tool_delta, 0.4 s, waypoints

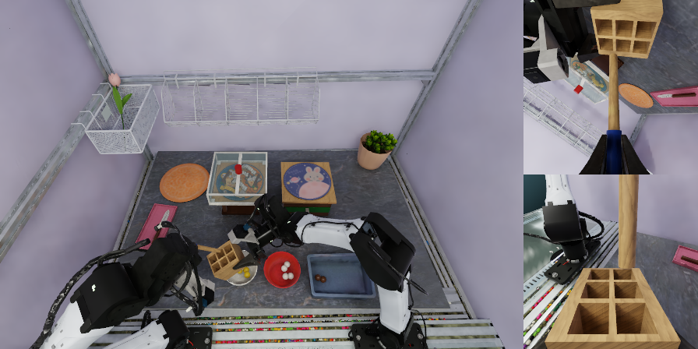R -97 744 309, -84 32 -43, -45 1 89, 70. L -179 603 269, 14 69 71, -76 54 -36, 13. Camera 887, -1 77 64, 100 1 0

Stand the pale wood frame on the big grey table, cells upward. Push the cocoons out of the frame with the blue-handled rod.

R500500500500500500476 L481501496507504481487
